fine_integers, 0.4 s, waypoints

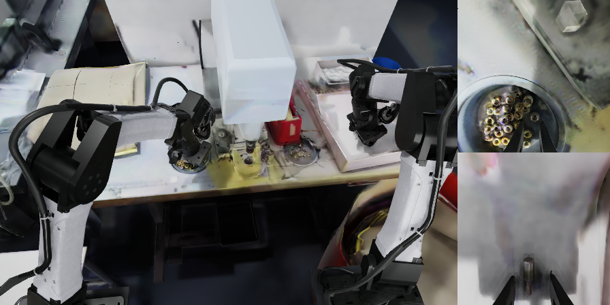R 404 -453 20, 5 -42 -90, -98 -18 3, 33. L 390 50 3, 25 -17 -95, -56 -83 0, 15. Camera -112 12 716, 58 -6 -81, -9 -100 1
40363,-45346,2042,21560,-17901,4528,3309,38972,4950,325,28807,-8859,4551,1502

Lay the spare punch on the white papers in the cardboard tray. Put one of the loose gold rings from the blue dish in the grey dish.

40701,-45336,6570,21595,-17898,4707,3418,38734,4873,-465,28875,-8882,4391,1500
